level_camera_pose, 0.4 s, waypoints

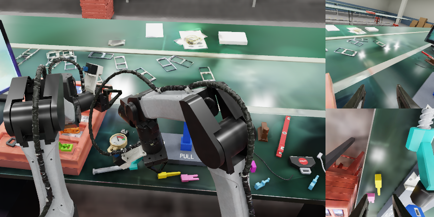R -15 671 536, 14 99 5, -21 -2 98, 37. L -163 568 765, 70 15 70, 71 -19 -68, 48. Camera 730, 0 64 76, 100 0 0
R496668384514599505479498598037 L459642441570515570571481432048

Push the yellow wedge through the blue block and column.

R497670384514599504480499598036 L459642441570516570571480433049
